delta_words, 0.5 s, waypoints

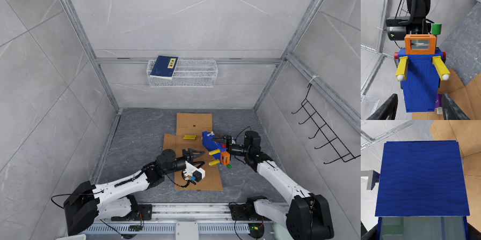R 178 675 379, -94 22 27, 8 89 -45, 84. L 107 636 299, 94 13 31, 4 88 -48, 55. Camera 889, 1 77 64, 100 -1 0

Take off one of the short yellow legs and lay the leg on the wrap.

R right 0 tipaway 0 close 14 L left 7 up 22 away 1 tipaway 2 ccw 2 tipright 4 close 1
